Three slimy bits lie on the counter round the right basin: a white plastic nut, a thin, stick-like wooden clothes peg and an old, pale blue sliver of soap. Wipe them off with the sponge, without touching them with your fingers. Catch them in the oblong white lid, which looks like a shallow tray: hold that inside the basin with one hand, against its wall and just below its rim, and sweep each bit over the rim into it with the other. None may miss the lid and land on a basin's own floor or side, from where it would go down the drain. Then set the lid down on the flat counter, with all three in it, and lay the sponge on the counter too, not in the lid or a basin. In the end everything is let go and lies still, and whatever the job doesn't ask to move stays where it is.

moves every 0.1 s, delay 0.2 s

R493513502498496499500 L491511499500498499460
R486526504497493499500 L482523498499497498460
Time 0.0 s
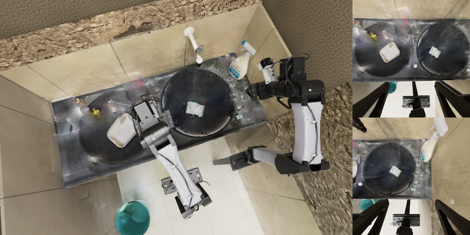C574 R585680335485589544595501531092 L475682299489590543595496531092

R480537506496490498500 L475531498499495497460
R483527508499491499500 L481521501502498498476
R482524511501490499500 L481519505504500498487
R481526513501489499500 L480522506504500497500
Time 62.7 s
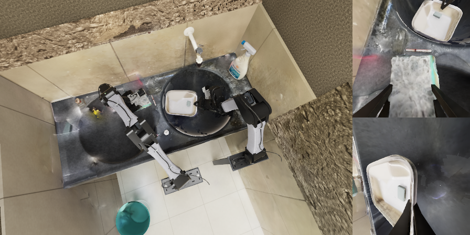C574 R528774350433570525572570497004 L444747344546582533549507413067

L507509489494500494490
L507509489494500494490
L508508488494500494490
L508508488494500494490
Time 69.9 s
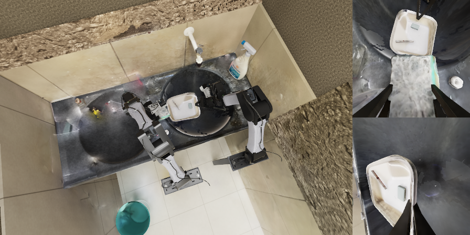C574 R531775350431572508572566521004 L472748324547585524550496414067

R507500483490488502497 L489490471503492505490
R508500482490488503497 L488490470502491505490
R508499481489487503497 L488491469502491505490
R507500481489488503497 L490492471502492505490
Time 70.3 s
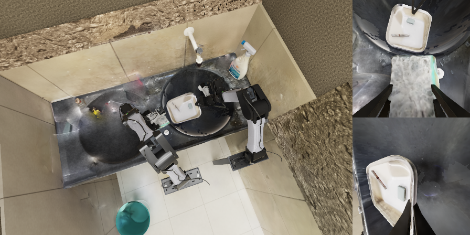C574 R530775350431573501570566529004 L471746312544586527558496418067

R507499481489488503497 L489492469502492506490
R507497480489487503497 L488493468503492507490
R508497480489489503497 L489494473503493507490
R508497480489489503497 L488499474503492508490
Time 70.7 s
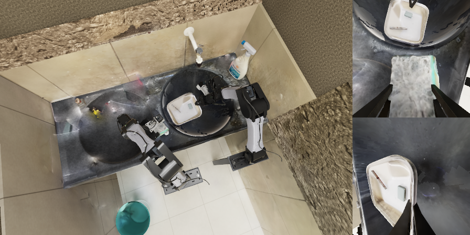C574 R530776351432573494567565536004 L470745300540587530566495425067

R509497478488488503497 L487503474504492509490
R508496479488487503497 L494511473503493507490
R508495479487488503497 L497514479502494505490
R508494478487489504497 L500514487502497504490
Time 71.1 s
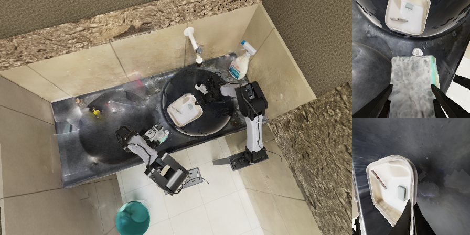C574 R530776352434574487563564544004 L470747288535588533575495433067

R509495477486493504497 L496508495503499505490
R508494478487492504497 L492502500504500506490
R507494481487491504497 L489497504504501507490
R502493486489492504497 L490497504504501506490
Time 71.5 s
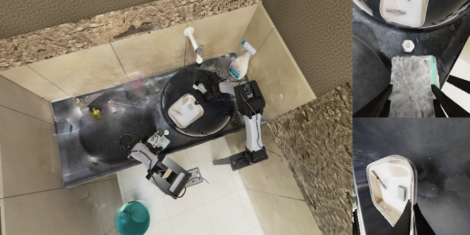C574 R530776351436574481559564550004 L472751284535588533576493436067

R500493486489494504497 L491497503503501505490
R499493483489495504497 L492497503503501505490
R499495483489496504497 L493497502503501505490
R499495480488498504497 L495498502502501503490
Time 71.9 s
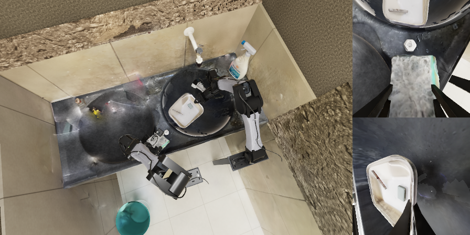C574 R529775355436574479555563555004 L471751284533588534577496436067

R498495475487498503497 L497500501
R496495473487499503497
R496495473487499503497
R499495475487500503497
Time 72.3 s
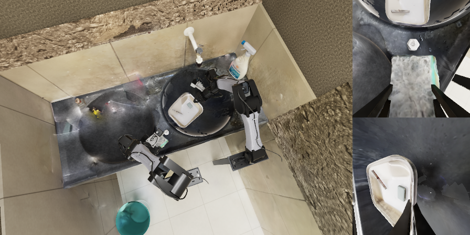C574 R527776355437574478554562556004 L470750285530588536576500435067

R502495477487501503497
R504495479487501503497
R504495479487501503497
R504495479487501503497
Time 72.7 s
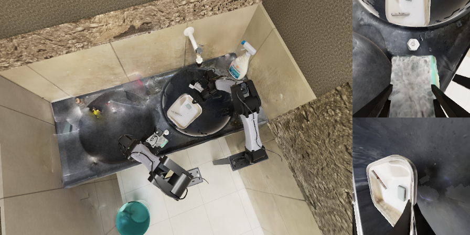C574 R526776353437574477553563557004 L470750285530588536576500435067

R504495479487501503497
R505495479488501503497
R505496481489501501497
R504496486491501500497
R503496492495500500497
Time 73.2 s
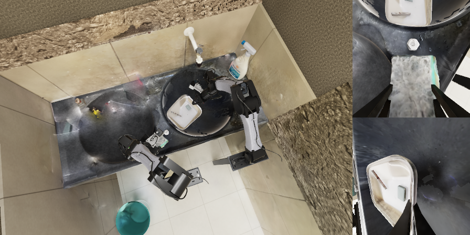C574 R526775350435571473551567553004 L470751285531588536576500435067

R502497497
R502498500
R501498502
R501499503
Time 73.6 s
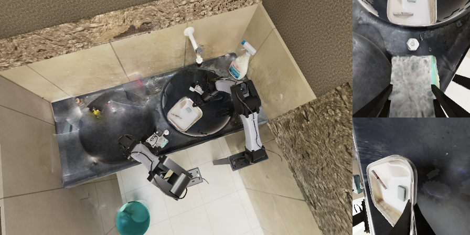C574 R526775347435569469552570549004 L470751285531588535576499435067

R501499503
R501499504
R500499503
R500499503
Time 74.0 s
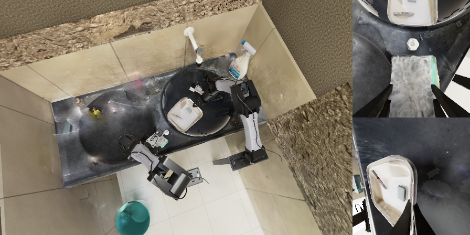C574 R526775347435569469552570548004 L470751285531588535576499435067

R499499502
R499499502
R499499502
R498497501 L500503503500499502490
R496496499 L500507505500498503490
R496496499 L501508506500498503490
R495496498 L505508505
R496496499 L510507506
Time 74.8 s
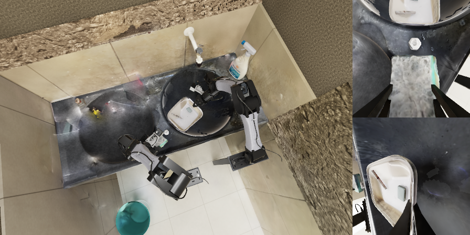C574 R527775347435569469552570548004 L468751286528589536577502436067

R496496499 L513506507499497499490
R496496499 L515505510499497499490
R496496499 L516504511499496499490
R495496498 L516502515500496500490
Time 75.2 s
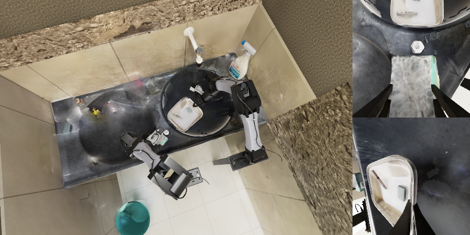C574 R527775347435569469552570548004 L471752289528589536577502436067

R495496498 L516502516500495500490
R495496500 L519501519500495501490
R494495502 L520501521501495501490
R495495503 L521501522501496502490
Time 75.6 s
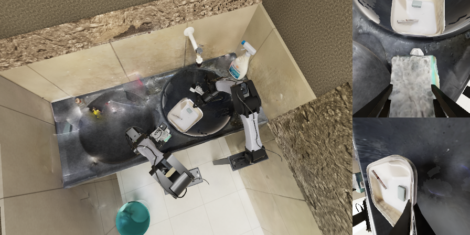C574 R527775346435569468552571548004 L475753294529589536578500437067

R496496502 L520501522501496502490
R497498502 L520501521500496502490
L521501521500496502490
L520499517500499502490
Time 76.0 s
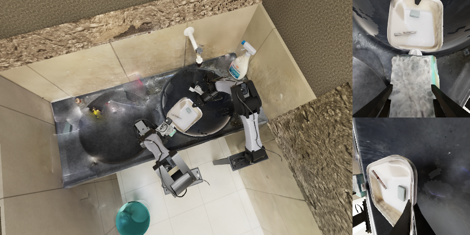C574 R525773347435569470552570549004 L483753301530589535578499437067

L518497514500501502490
L514496510
L508491508
L503487508
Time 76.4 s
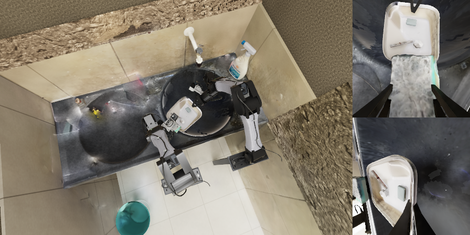C574 R525773347434569470552570549004 L489753305530589534576499435067

L501484508503499502490
L502482507503500501490
L503482505
L503481505
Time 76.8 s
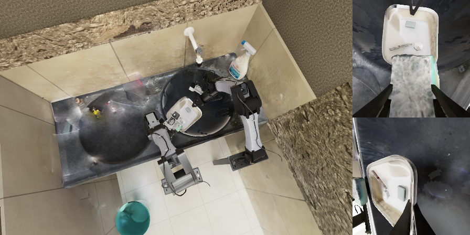C574 R525773347434569470552570549004 L490752307530590533576499436067

L504480506503500501490
L504483505
L503485504
L503488503
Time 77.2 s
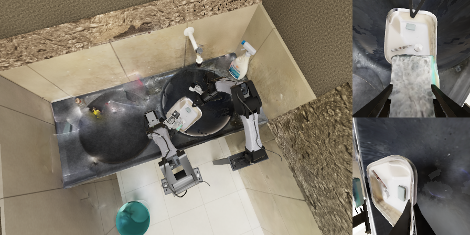C574 R525773347434569470552570550004 L490749307530589533576499435067

L502489504503499501490
L502489505503499502490
L502489505503499502490
L501490504503500501490
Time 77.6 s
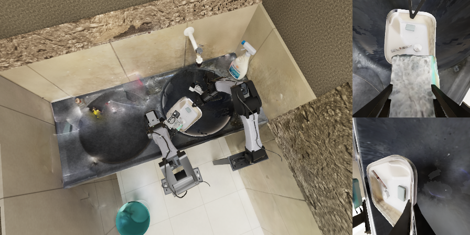C574 R525774347435570470552570550004 L490749307530590533576498435067

L499494502
L499498501
hold
hold
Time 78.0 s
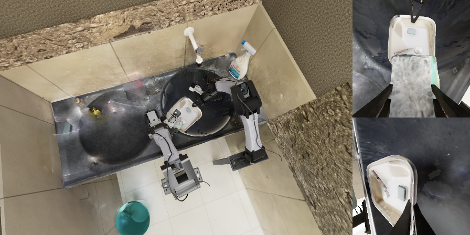C574 R525774347435570470552570550004 L491746308529589535576501435067

R504499500498500500497 L489499511502501498490
R508499500498499500497 L479497522503502496490
R511498500497498500497 L475498528504503494490
R512497502497497500497 L476504529503503493490
R512497505497498500497 L480507527502503492490
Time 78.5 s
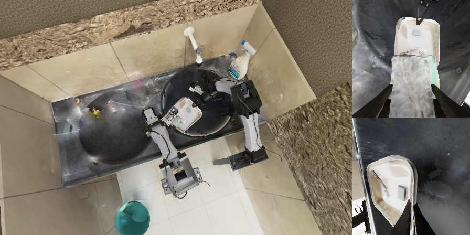C574 R525773346435570470552570550004 L484743314528588539578503437067

R513498509 L480507529503502492490
R512501506 L486507521502502492490
R513502506497500499497 L490509523503503492490
R513502508498500499497 L491511527502503492490
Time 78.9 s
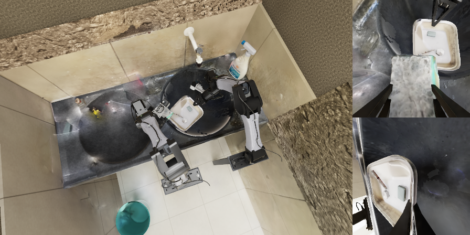C574 R527771349435570470551570551004 L475743324530586542579503438067

R514502511499501500497 L489513534503503491490
R515494510499506499497 L489514537503502491490
R515486507498510498497 L490515537503502490490
R513479504498513498497 L492515536503501490490
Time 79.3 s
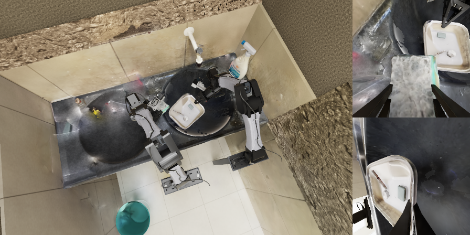C574 R530769352434570471551569551004 L470743335533583545578503438067

R511465504501516498497 L493517536502501490490
R510455508504518499497 L494518535501500489490
R510455509505518499497 L495519533500500489490
R504461505505518499497 L494521533501500490490
